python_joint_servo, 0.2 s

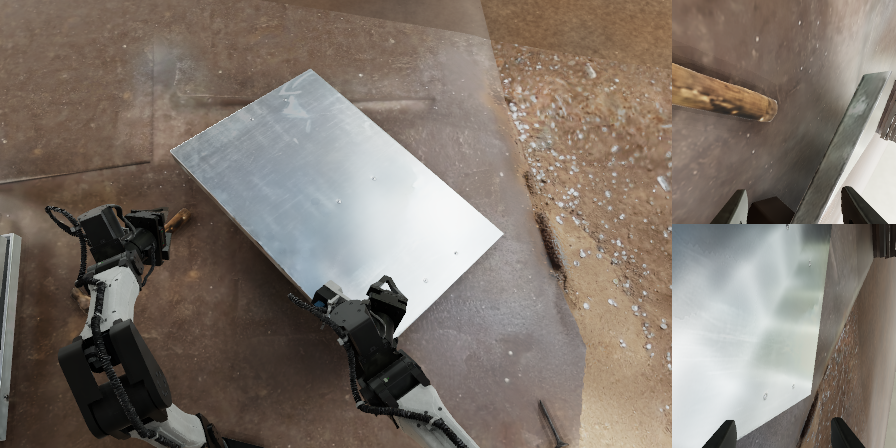R joints 47 83 52 -14 35 -47, 329 -20 177, 82 3 -58, 57 -21 79, 54. L joints 38 102 61 -8 28 -69, 401 442 101, 75 -1 -66, 66 12 74, 54. Camera 53 1 1081, 39 9 -91, 22 -98 0
right.servo_j([0.817, 1.450, 0.906, -0.241, 0.612, -0.814])
right.gripper.move(0.054)
left.servo_j([0.658, 1.777, 1.071, -0.144, 0.481, -1.209])
left.gripper.move(0.054)

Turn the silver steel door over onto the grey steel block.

right.servo_j([0.938, 1.502, 0.922, -0.086, 0.723, -0.786])
right.gripper.move(0.055)
left.servo_j([0.627, 1.747, 1.009, -0.013, 0.587, -1.157])
